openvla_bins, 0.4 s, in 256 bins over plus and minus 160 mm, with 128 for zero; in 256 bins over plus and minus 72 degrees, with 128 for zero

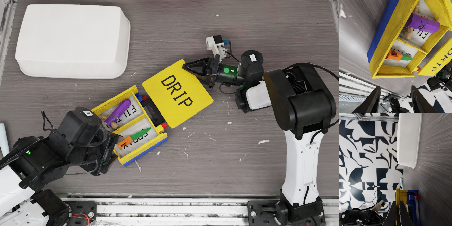R 52 -132 860, -97 -19 12, 6 30 95, 5. L -133 84 734, 43 3 90, 34 -93 -13, 48. Camera 851, -2 -33 -94

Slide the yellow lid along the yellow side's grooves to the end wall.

123 131 125 127 129 129 0 128 128 128 128 128 128 130
